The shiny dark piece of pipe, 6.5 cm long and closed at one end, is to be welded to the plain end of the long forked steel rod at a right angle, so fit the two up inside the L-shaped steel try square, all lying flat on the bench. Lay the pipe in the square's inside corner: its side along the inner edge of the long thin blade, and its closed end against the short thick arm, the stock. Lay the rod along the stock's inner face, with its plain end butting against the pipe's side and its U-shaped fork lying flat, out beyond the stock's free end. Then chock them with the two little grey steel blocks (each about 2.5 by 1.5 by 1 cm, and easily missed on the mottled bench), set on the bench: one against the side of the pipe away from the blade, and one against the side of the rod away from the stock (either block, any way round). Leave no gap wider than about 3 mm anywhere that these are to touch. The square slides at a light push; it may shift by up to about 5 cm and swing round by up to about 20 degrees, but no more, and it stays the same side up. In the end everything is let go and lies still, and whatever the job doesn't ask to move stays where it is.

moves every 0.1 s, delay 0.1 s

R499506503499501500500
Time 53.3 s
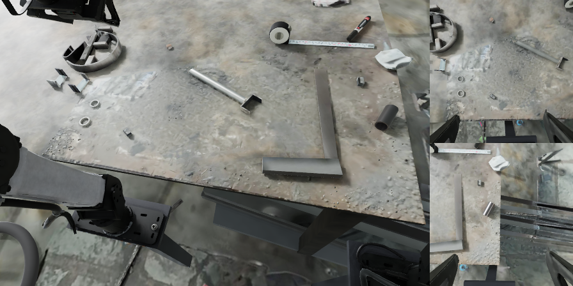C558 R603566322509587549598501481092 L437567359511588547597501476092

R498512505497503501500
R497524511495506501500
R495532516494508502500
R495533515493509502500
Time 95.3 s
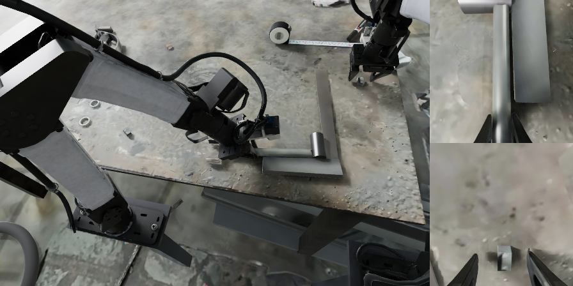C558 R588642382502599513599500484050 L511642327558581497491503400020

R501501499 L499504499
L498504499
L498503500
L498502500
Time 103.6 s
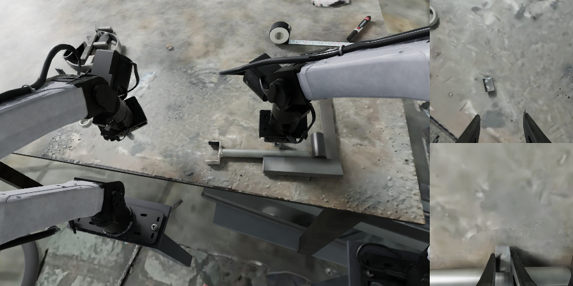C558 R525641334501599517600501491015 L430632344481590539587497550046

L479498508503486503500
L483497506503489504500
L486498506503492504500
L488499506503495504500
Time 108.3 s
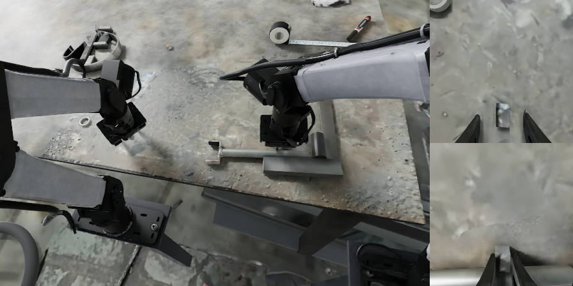C558 R526643331502599512600499490015 L423643348472591531575500566046

hold
R500500498
R500500497
R501500497
R501500497
R501500497
R501500496
R501500497
R501500497
R501500497
R501500497
R501500497
R501500498
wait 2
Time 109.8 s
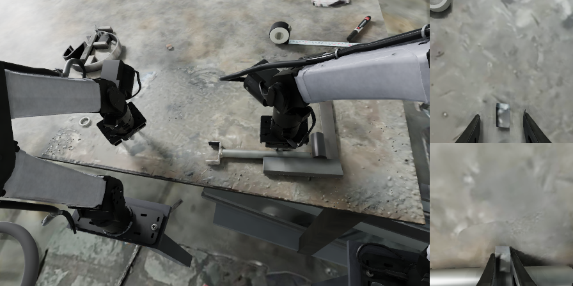C558 R526643330502599511600499490015 L423643348472591531575500566046

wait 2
R500500500499500500521 L500500500500500500460
R500500500499500500521 L500500500500500500460
R500499501500500500516 L500500501500500500479
R499499503 L500500500500500500487
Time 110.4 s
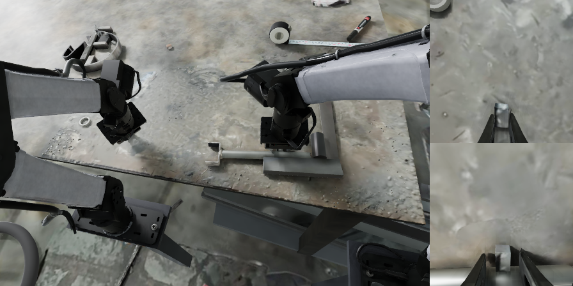C558 R526643330502599510600499490034 L423643348472591531575500566014

R500499503 L500500500500500500487
R500499503 L500500500500500500487
R500495503 L500494500
R499492504 L500487501
R499487504502500501505 L506475501500507500490
R498482506504500502505 L512463505502514499490
R497477509504500502500 L523459512505521498490
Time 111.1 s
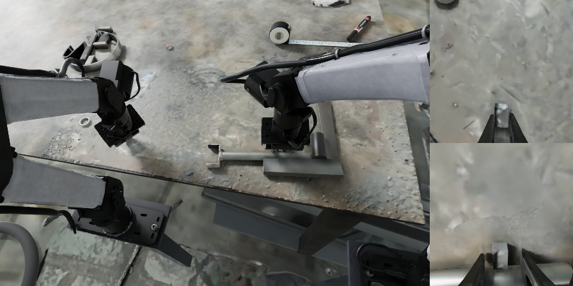C558 R526643329503600509600498490038 L423641344472592527576504565014

R496472510504500503500 L532461513506525498490
R500460514506500503500 L538470509503527499490
R505451517509499504500 L538476506503526499490
R503453520510499504500 L530480507503520499490
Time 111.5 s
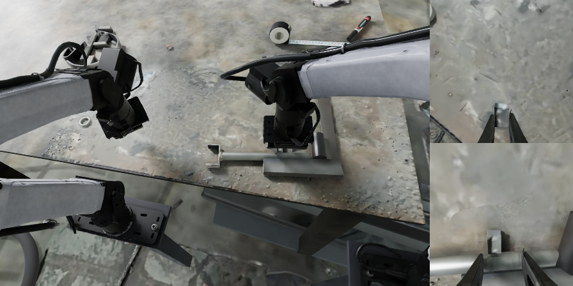C558 R528638327504600507599496491039 L432633345481592534589502545014

R514456522512499504500 L527482506503517499490
R525461520512498502500 L528483506503517499490
R536462517512498501500 L531483505503518499490
R542465512511497499500 L532484505503519498490
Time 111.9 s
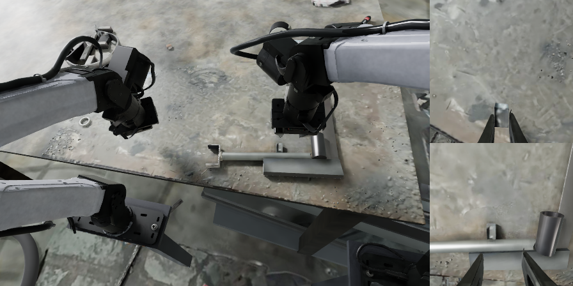C558 R531627331500599514600502491039 L440631344487592537596502528014

R545471508510496497500 L532485505503519498490
R546473507509495496500 L533485504502519498490
R546474507509495496500 L534486504502519498490
R546473507510495496500 L534487504502519499490
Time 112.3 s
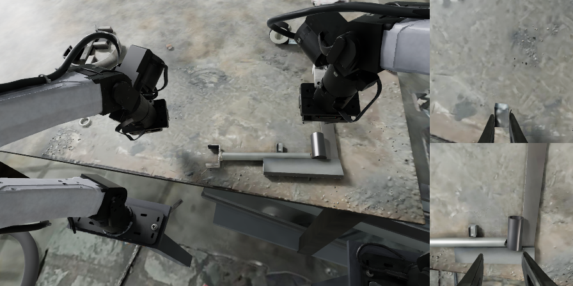C558 R544618332499597523600503493039 L449630343495592538599501510014

R545474506509495496500 L534490503502519499490
R545474505509495496500 L534489504502519498490
R545474505509495497500 L535488505502519498490
R544475504508495497500 L536488505502519498490
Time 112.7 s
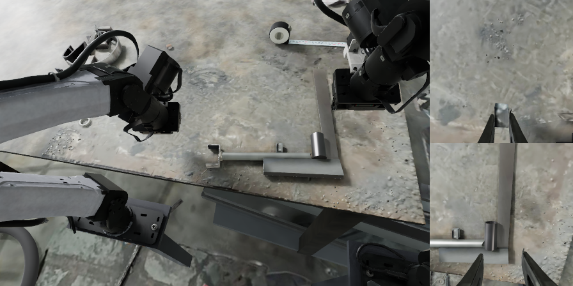C558 R558610334500595531600502494039 L458630342502593538600501492014

R542475503508494497500 L539489504502521498490
R540475503508493497500 L540489503502522498490
R532478503507494498500 L536489503502519498490
R524480503506494498500 L539488502502521497490
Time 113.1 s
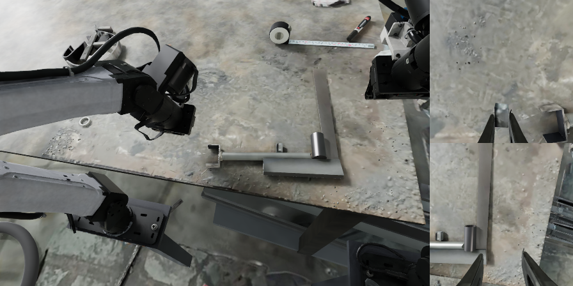C558 R571604334501593537600500496039 L467630341509593536596501473014

R519482504506495499500 L544489502502524497490
R513483505506496499500 L549489501502527497490
R508483505506497499500 L551489499501528498490
R504485505506498499500 L551489498501528498490
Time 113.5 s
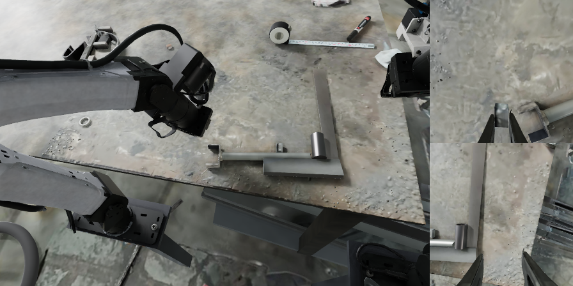C558 R576602334500593538600500499039 L478630340516593533588501453014

R505485505505499500500 L552489499501529497490
R505486505505500500500 L552489498501529497490
R505486505505500500500 L552489497501529497490
R503487505505500499500 L553489496501530497490
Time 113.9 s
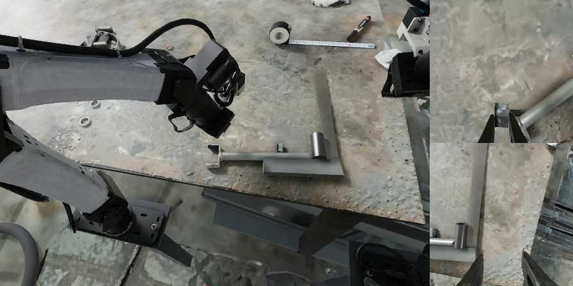C558 R577602334500592539600500501039 L492630339524594526572501431014

R502489505504500499500 L553490496501530497490
R502494504 L552491496501530497490
R502498502 L552492494501530497490
L551494493501530497490
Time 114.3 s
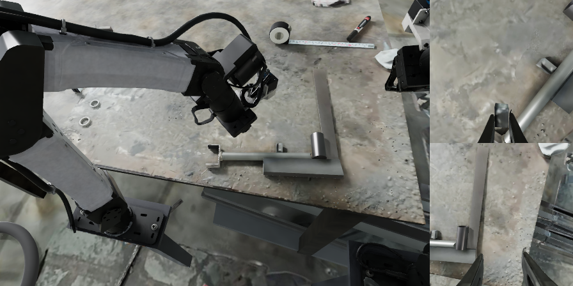C558 R577599335500591542600500501039 L506630338530594518551500414014

L551495492500531497490
L549499492500531498490
L548501491500531498490
L545506490500530498490
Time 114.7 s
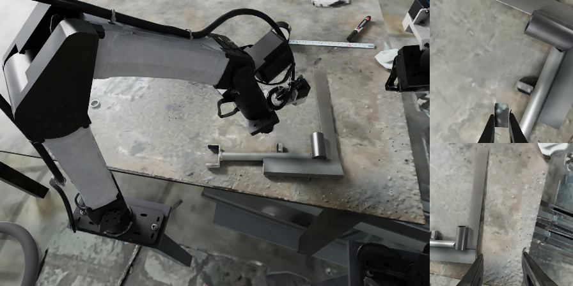C558 R577599335500591542600500501039 L520632337534594509526500403014

L540507491499528497490
L532506492499523497490
L527505492499519497490
L525503492500516496490
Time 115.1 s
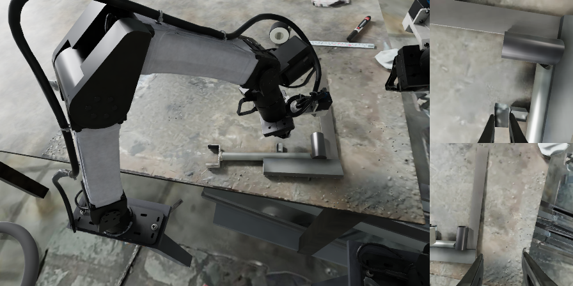C558 R577599335500591542600500501039 L529637336534594500503499400014

L523502493500513496490
L521501494500511496490
L521499496500509495490
L519496497500508495490
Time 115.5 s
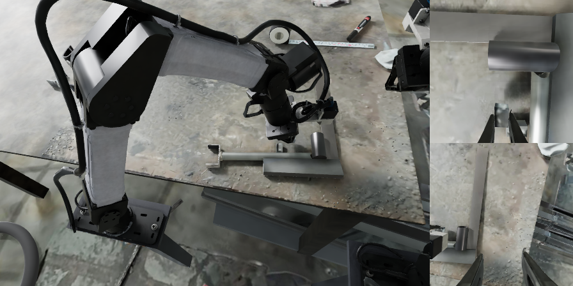C558 R577599335500591542600500501039 L532640335534594497494499400014

L519496496500506495490
L519497496500505495490
L520499496499504495490
L519499496499504496490
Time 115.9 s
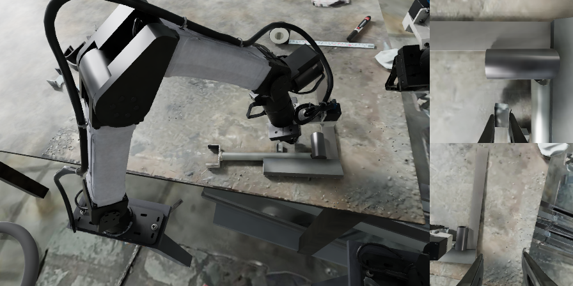C558 R577599335500591542600500501039 L534641334535593496491499400014

L517497497499503496490
L515494497500503496490
L514493498500503496490
L514493498499503496490
